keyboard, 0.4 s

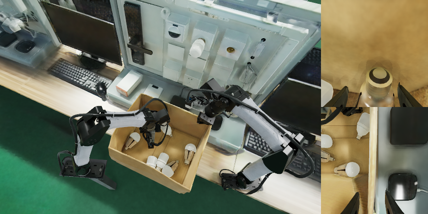R 198 753 386, -26 96 12, 43 0 90, 34. L -42 953 427, -1 96 30, -100 1 -7, 66. Camera 982, 1 86 51, 100 -1 0

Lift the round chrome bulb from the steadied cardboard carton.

R> a1 r1 s1 x5 L> f1 x5
